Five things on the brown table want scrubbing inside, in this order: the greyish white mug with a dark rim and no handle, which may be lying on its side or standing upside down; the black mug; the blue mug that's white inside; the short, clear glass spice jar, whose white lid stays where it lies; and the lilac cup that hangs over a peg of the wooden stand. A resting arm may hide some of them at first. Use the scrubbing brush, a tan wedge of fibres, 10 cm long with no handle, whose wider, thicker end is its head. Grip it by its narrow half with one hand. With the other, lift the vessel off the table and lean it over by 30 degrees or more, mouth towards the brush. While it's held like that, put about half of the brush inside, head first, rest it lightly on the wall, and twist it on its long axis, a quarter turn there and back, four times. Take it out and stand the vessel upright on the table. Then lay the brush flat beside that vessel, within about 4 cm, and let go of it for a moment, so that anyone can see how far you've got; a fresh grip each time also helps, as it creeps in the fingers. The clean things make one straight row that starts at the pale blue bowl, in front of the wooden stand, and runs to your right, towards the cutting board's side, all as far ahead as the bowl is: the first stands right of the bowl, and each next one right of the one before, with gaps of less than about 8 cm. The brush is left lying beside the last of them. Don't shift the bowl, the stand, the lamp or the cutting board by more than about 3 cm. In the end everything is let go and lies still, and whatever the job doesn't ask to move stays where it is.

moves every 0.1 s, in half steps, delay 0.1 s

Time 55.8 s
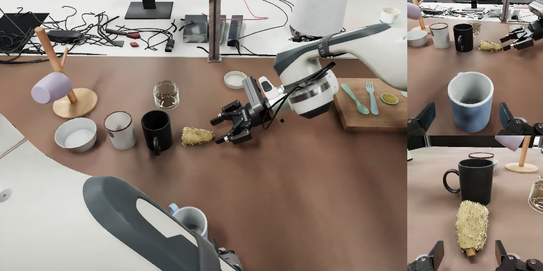C550 R502666395412545485483500599071e614562328 L492646310481548586598501521087e425530284

R472516500 L493532552
R481512501 L498518531
R484512500 L498514524e501500498
R486510501 L497512517e500498496
R489508503 L500508512
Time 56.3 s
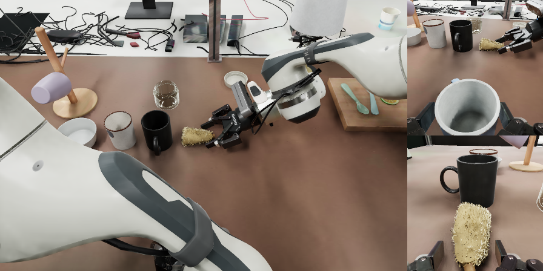C550 R496669394412545484482500598071e610566328 L491652319481549585598501521087e425531288

R495504504
R499504502
hold
hold
hold
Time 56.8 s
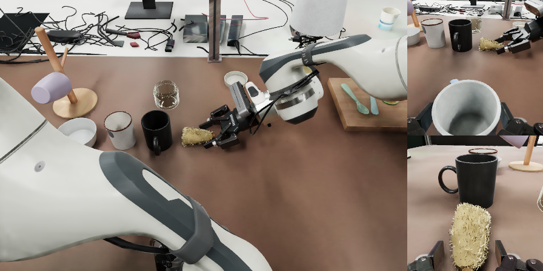C550 R496669394412545484482500598071e609567328 L491652319482548586598500521087e425531287

hold
hold
hold
hold
hold
R502500501500500500460 L500498500502502501460
